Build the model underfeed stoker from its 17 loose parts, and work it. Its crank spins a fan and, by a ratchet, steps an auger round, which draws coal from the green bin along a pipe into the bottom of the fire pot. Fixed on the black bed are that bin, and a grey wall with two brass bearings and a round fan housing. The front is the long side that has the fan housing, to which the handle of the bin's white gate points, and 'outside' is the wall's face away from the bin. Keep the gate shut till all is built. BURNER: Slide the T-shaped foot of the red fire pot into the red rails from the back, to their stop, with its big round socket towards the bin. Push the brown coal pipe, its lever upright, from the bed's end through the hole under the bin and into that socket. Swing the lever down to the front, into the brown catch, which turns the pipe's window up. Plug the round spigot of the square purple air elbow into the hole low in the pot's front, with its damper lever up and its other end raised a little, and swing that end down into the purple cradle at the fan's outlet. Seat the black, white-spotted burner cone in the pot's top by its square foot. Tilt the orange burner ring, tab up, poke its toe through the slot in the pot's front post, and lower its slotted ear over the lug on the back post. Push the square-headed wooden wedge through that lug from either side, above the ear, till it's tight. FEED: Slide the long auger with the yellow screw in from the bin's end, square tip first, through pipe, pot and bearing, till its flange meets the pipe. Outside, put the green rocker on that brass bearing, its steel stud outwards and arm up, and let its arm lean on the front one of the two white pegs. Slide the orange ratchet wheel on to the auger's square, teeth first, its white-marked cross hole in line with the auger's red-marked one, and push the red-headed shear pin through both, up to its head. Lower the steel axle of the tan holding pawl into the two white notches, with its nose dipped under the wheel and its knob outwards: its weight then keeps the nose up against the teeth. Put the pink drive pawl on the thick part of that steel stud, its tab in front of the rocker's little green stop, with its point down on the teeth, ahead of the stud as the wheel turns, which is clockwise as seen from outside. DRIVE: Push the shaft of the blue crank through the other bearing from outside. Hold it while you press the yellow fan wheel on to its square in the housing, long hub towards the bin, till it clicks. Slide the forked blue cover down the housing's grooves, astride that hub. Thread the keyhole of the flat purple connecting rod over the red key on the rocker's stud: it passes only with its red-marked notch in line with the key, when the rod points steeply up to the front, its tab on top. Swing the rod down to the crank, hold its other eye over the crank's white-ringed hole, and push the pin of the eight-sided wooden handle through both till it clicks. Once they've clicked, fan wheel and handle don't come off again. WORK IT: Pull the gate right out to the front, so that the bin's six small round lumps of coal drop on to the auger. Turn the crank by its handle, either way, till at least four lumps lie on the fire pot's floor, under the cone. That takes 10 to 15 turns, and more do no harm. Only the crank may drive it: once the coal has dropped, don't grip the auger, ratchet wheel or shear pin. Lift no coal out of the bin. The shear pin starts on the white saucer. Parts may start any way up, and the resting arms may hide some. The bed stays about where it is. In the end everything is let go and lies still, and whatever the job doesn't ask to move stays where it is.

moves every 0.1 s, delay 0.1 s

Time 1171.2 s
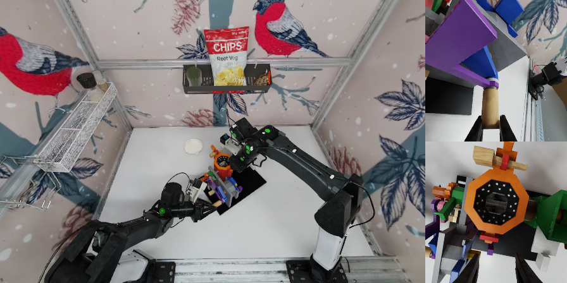C550 R522658354479594527571496570041 L502677314593535515536432436017

L497473508496496502490
L492472513497498502490
L487482518497499502490
L484489523498500501490
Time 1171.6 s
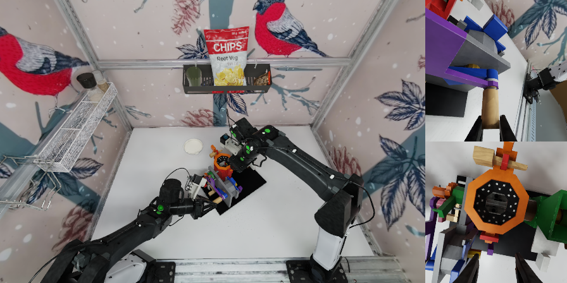C550 R522658354479594527571496570041 L502670316592536517539431439017

L485500524500501501490
L487507523501502500490
L490520513500502500490
L493530504499501501490
